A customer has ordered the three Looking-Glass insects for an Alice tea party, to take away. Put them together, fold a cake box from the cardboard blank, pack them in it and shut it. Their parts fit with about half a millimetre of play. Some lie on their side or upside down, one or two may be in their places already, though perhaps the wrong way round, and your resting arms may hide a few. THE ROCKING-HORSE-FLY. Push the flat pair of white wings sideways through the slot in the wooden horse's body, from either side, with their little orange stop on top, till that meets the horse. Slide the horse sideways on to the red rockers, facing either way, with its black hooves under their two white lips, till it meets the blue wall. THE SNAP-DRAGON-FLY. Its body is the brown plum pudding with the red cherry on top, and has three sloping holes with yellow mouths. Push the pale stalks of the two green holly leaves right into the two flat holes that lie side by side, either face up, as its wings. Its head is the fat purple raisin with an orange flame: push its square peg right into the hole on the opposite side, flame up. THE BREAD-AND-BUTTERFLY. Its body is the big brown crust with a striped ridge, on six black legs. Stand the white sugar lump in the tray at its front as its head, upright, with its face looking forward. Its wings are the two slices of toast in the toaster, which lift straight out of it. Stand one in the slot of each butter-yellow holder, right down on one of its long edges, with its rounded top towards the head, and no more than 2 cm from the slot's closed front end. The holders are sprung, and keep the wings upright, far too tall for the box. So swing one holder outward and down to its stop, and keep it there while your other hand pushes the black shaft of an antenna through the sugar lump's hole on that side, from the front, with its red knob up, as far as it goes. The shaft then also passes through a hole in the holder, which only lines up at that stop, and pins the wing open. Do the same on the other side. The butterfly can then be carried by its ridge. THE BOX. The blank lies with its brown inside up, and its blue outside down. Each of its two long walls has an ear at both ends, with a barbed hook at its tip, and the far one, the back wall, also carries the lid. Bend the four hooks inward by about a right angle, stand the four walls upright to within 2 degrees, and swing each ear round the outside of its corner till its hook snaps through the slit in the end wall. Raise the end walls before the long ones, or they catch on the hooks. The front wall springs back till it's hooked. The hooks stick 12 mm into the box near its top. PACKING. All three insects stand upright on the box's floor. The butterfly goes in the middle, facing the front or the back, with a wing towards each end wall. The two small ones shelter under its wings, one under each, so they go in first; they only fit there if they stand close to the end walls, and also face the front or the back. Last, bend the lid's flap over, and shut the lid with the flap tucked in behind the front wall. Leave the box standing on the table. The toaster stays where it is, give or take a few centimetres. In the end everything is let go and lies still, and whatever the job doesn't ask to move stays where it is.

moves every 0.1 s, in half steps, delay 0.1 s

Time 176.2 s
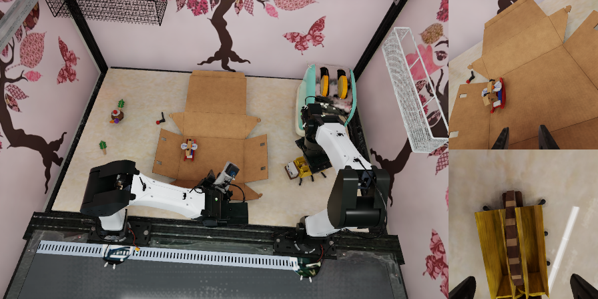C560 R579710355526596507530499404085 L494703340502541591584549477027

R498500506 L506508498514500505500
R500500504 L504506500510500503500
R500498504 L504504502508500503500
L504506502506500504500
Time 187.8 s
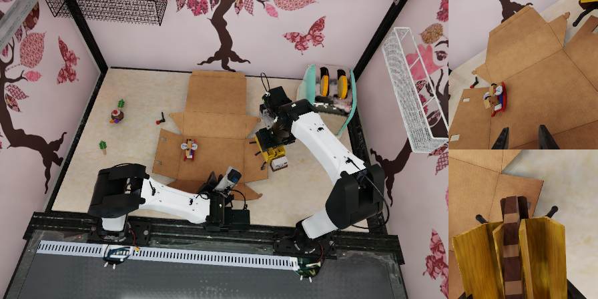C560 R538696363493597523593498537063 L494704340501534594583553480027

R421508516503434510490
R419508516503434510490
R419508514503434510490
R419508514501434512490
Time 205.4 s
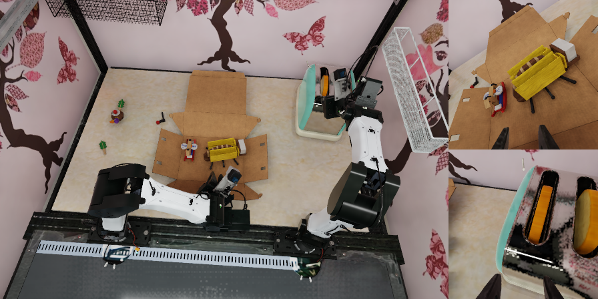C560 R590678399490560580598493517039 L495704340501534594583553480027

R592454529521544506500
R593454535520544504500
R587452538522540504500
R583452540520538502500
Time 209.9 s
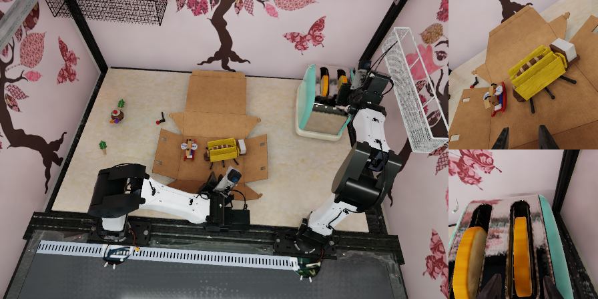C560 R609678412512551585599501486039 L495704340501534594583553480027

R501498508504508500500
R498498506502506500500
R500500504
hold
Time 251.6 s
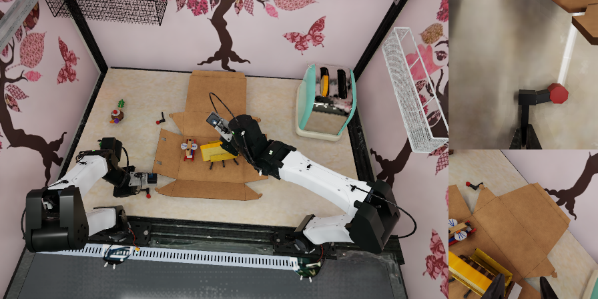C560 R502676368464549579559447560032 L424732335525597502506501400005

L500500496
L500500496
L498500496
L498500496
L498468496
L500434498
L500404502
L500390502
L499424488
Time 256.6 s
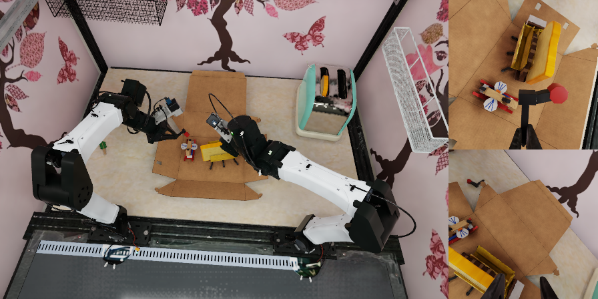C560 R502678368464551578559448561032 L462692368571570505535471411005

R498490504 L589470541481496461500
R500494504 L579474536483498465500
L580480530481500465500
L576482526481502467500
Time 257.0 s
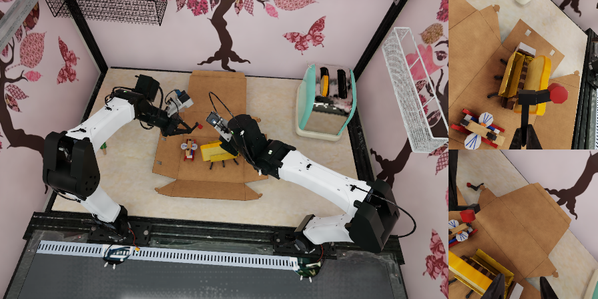C560 R502676368464550579560448561032 L474691372580560499533456416005

L576484526483504467500
L554486520490504475500
L543490517492504479500
L539492515495504480500
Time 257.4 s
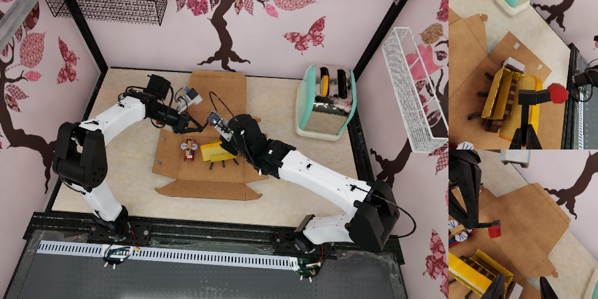C560 R502676368464550579560448560032 L483691374586551493527443422005

L541496513495506480500
L539500511495506482500
L535498509497504484500
L531498510499504484500
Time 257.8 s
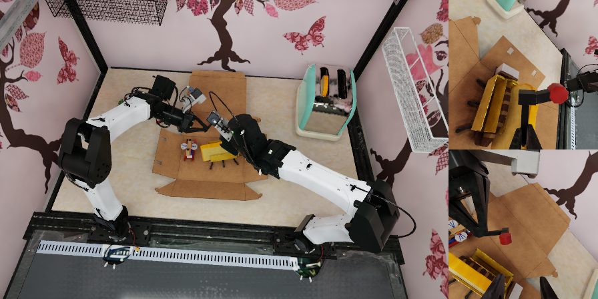C560 R502676369464550579560448560032 L487691375588546490524437426005

L529498510499506486500
L527504508499506486500
L525506508499506488500
L521498506501504490500
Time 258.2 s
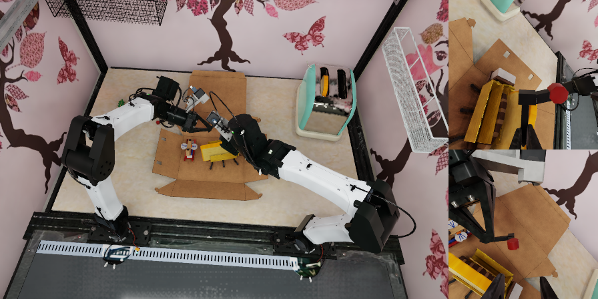C560 R502676369464550579560448560032 L490692376590542487521434428005

L514496505503504490500
L512496505505504492500
L510496505505504492500
L508498505506504494500
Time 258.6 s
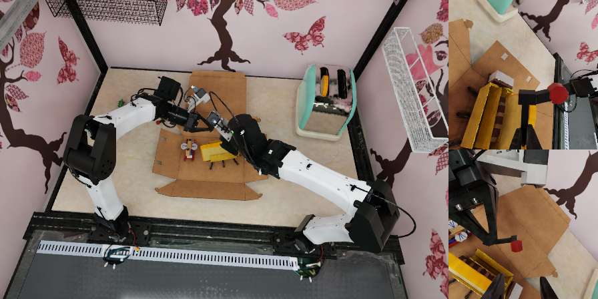C560 R502676369464550579560448560032 L491692376590540487520433429005

L508500505506504494500
L508500505506504494500
L508500505506504494500
L508500505506504494500
L508500505506504494500
L508500503506504494500
L506498502506502496500
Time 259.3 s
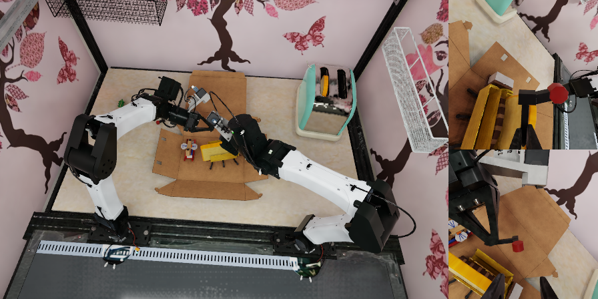C560 R502676368464550579560448560032 L491692376591539486518433428005

L504496500
hold
hold
hold
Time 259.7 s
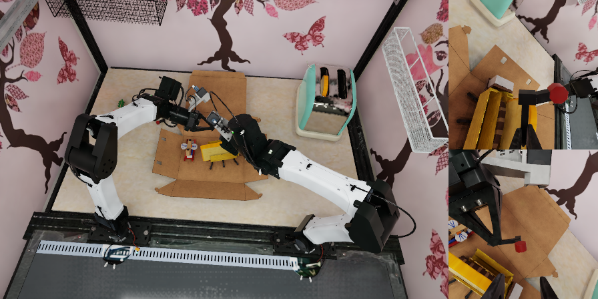C560 R502676368464550579560448560032 L492692377591538487517434427005

hold
R495508512
R488514525
R484518533
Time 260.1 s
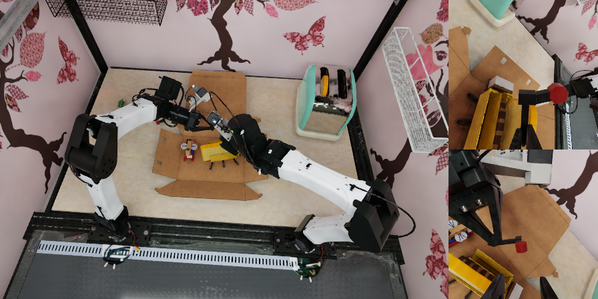C560 R502677369464550579560448560032 L492692377592538487517434427005

R482512531
R484502527
R487492517504496504500
R489492515504496504500
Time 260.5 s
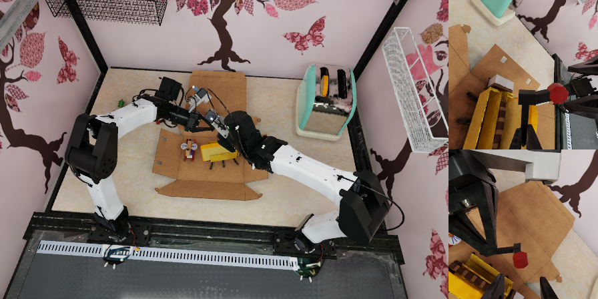C560 R500681374465552578560448561032 L492692376591538486517434427005

R489494513
R489498515
R489502517
R489502517
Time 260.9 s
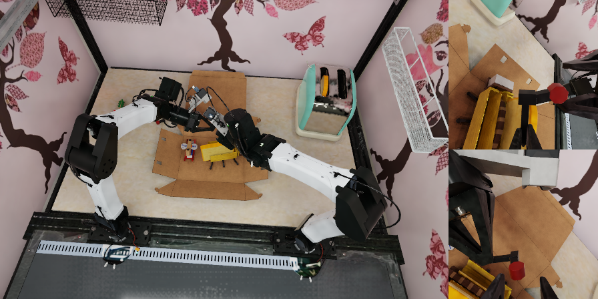C560 R499682376465551578560448561032 L492692376591538486517434427005

R491498513
R492496507
R494492502
R496492502
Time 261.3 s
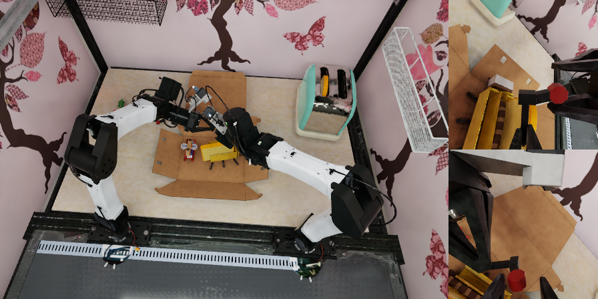C560 R499683378464551578560448561032 L492692376591538487517434427005

R496494502
R496494502
R496494502
R498494502
R498496502
R498496502
R498496500
R498496500
R498496500
R498496500
R498496500
R498496500
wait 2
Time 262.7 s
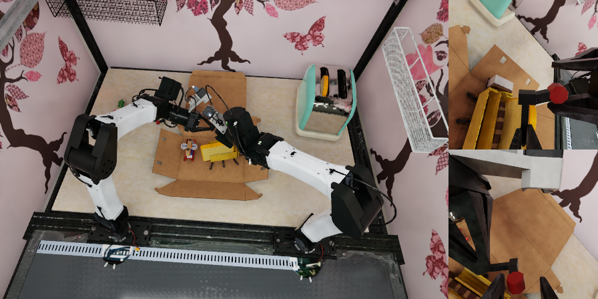C560 R498682378464550579560448561032 L492692376591538487517434427005

R498498500500500500495
R498500500500500500495
R498500500500500500490
R498500500500500500490
R498502500500500500490
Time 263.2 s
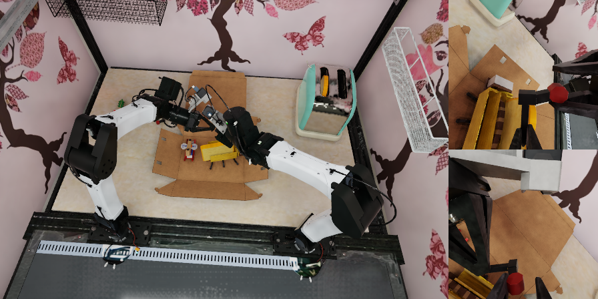C560 R498682378464550579560448561023 L492692376592538487517434427005

R500500500500500500490
R500500500500500498492
R502500502500502498493
R502498502500502498495
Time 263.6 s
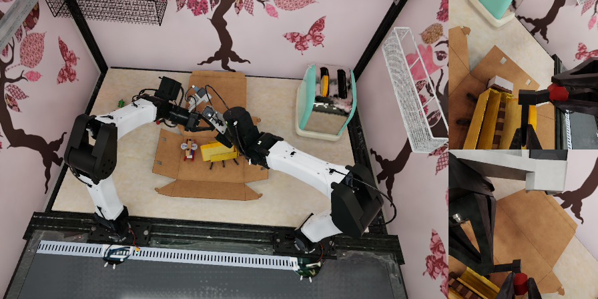C560 R498682378463550578559448562013 L492692376592538487517434427005

R502500502500502498495
R502500500500502500505
hold
hold
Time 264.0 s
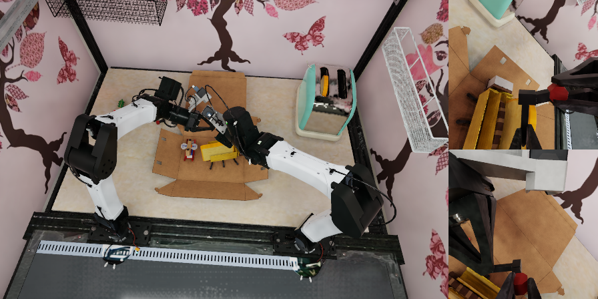C560 R498682378463550578559448562013 L492692376592538487517434427005

hold
L500502500498500500526
L500502500500500500526
L500502500500500500516
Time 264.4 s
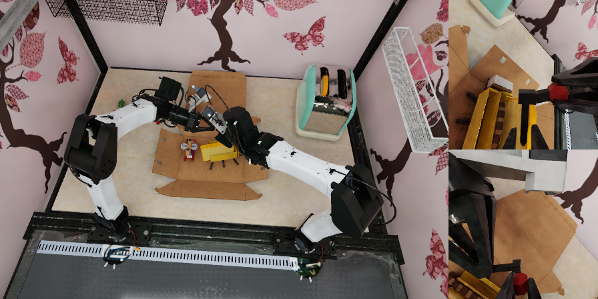C560 R498682378463550578559448562013 L492692376591538487517434427022

hold
hold
hold
hold
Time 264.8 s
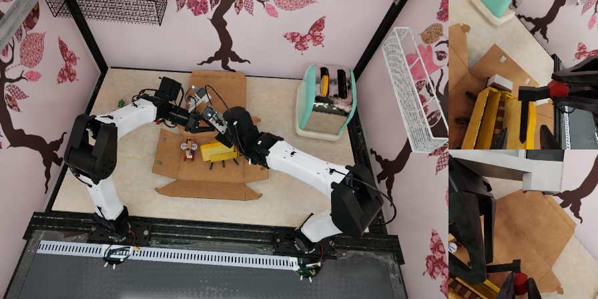C560 R498682378463550578560448561013 L492692376591538486517433427030

hold
L482492505
L467486509
L459480509
L465478513
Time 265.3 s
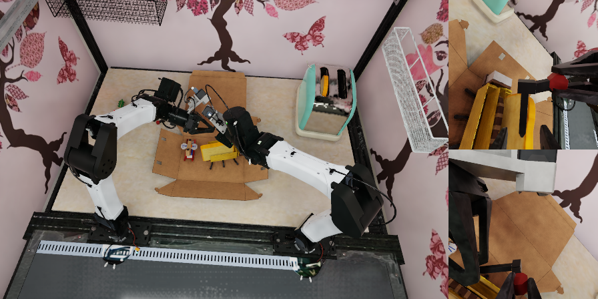C560 R498682378464550578560448561013 L490692375591538485517433428030

L471474512
L475474508
L473474510
L473474512
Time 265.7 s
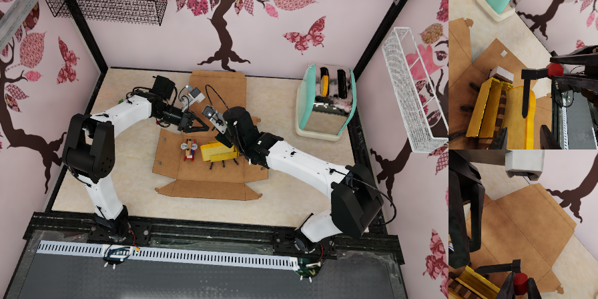C560 R498682378464550578560448561013 L486691376591539485517433428030

L475476512
L477476510
L477476510
L481480509
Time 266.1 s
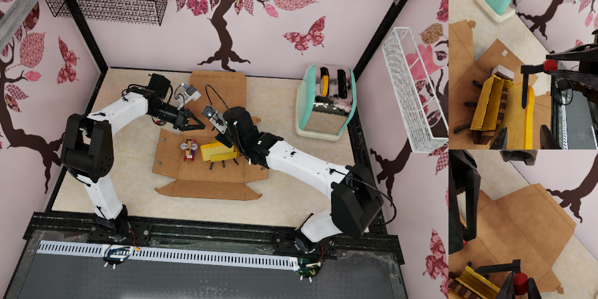C560 R498682378464550578560448561013 L483689376591539485517433428030

L487482509
L491484509
L493486511
L493486513
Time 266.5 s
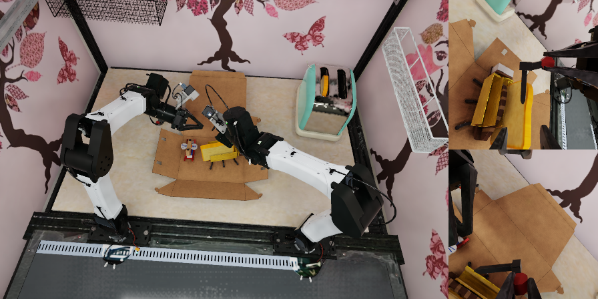C560 R498682378464550578560448561013 L482689376591539485516433428030

L493486513
L493486513
L493486513
L493486513
L493486513
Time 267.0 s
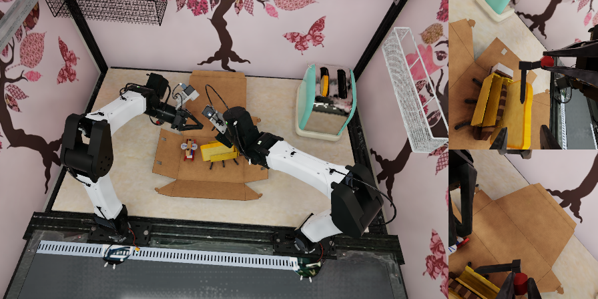C560 R498682378464550578560448561013 L482689376591539485516433427030

L495488512
L498494506
hold
hold
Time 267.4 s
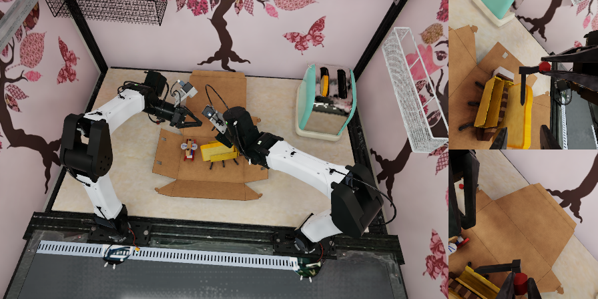C560 R498682378464550578560448561013 L481687378592538486516434427030

hold
R526500500488510501500 L503494508514504503495
R550500500476520504500 L505486516531508506495
R572504501464530507500 L506480522545510507490
R582508498461534511500 L506486524553512510490
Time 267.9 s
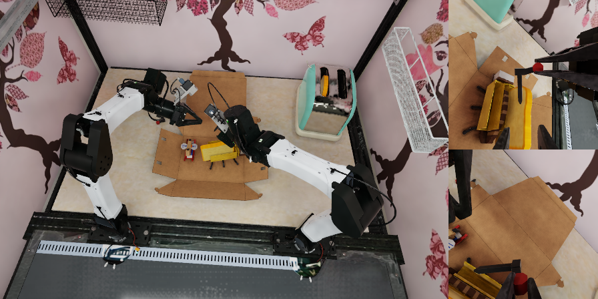C560 R502682379468554577564452560013 L481684379592538487514440421024

R585520490457536511500 L506492524555510514490
R583532484453534510500 L506488524557512514491
R583538482453534510500 L506492524558512518493
R581540482453534512500 L504494524559514518495
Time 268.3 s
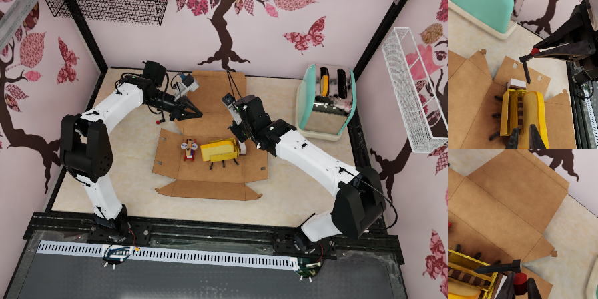C560 R515684381479566572577466554013 L482681383590543493511462408008

R581548480451534510500 L496526520556516526495
R577554480451534510500 L485554515553518532500
R571558481451532510500 L478582506541520539500
R569562479451530510500 L476600498534522546500
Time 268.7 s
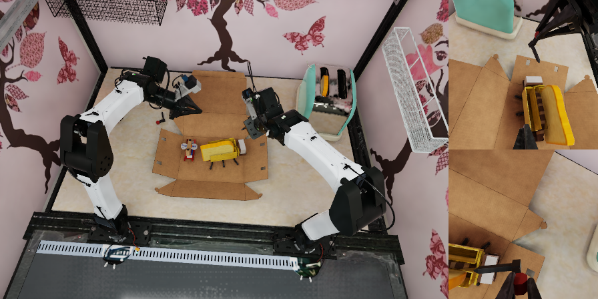C560 R528688381488578561588481542013 L481682386586551499505488401000

R548550478460522507500 L481594493521518541500
R548550478461524509500 L485606483515522543505
R555554480459526509500 L486616475511526545500
R543544483465520509500 L488600477505520538500
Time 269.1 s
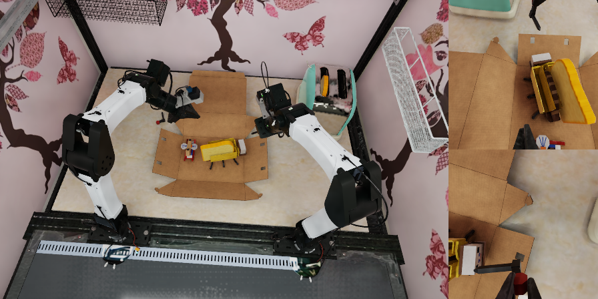C560 R538695380493587548595491531013 L479690385577564499496504400000

R543554483466518507500 L490598473505524538500
R535558479468516506500 L490592471509530539500
R523558482474512506500 L497592466513536541500
R517556483478508504500 L501590464515542543500
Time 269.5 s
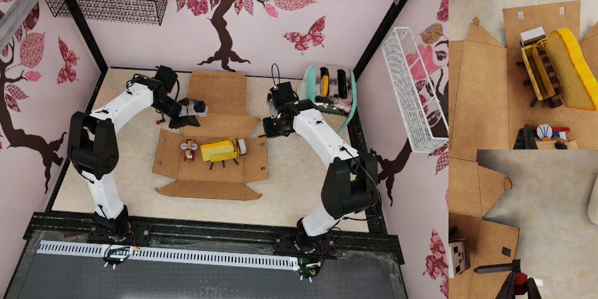C560 R545701380495593538598497521013 L479699382567574495482510402000

R502552480484502503500 L512574469519544539500
R496552480486500501500 L520562474521544535500
R474548478484500501500 L533544479524546526500
R454542475482500499500 L541532483526546522500
